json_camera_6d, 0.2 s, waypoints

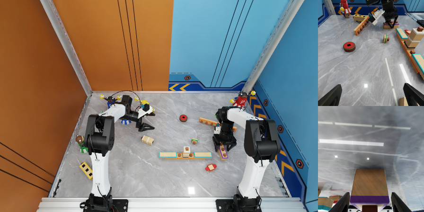R 355 245 914, 3 88 47, 100 -5 4, 64. L -36 88 942, 92 27 27, -3 75 -66, 93. Camera 883, 0 -64 -77
{"right": {"position": [0.355, 0.245, 0.914], "rotation": [-0.061, -0.469, 0.881, 0.998, -0.052, 0.042], "gripper": 0.064}, "left": {"position": [-0.036, 0.088, 0.942], "rotation": [0.381, -0.601, -0.703, -0.028, 0.752, -0.659], "gripper": 0.093}}

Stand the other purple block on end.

{"right": {"position": [0.357, 0.254, 0.915], "rotation": [-0.062, -0.459, 0.886, 0.998, -0.050, 0.044], "gripper": 0.063}, "left": {"position": [-0.036, 0.088, 0.942], "rotation": [0.382, -0.602, -0.702, -0.028, 0.751, -0.659], "gripper": 0.093}}
